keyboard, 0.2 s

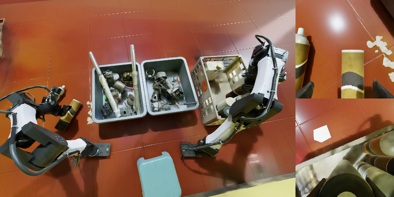R 577 611 318, 48 86 -17, -31 -2 -95, 56. L -483 712 241, 13 86 49, 92 8 -37, 87. Camera 818, 2 93 37, 100 -2 0

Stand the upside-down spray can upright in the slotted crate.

R> x41
